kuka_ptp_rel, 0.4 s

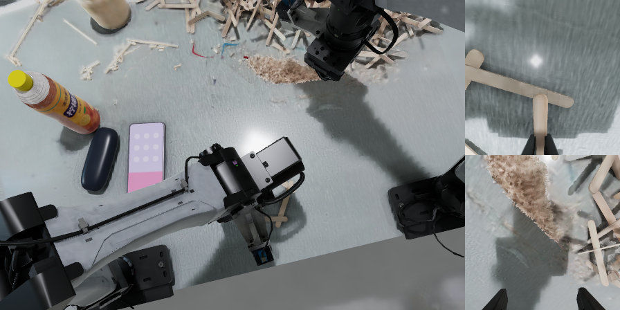R joints 28 98 73 -66 0 -11, 266 -168 102, 0 -1 -100, 62 -78 0, 59. L joints -73 98 54 -45 0 101, 80 46 23, 0 -1 -100, -10 99 -1, 8. Camera 11 6 707, 22 6 -97, -23 -97 -11

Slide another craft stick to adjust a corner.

R: GRIP(60.3)
L: PTP_REL {A1 -0.19, A2 0.07, A3 -0.11, A4 0.21, A5 -0.18, A6 -0.11}
L: GRIP(2.8)
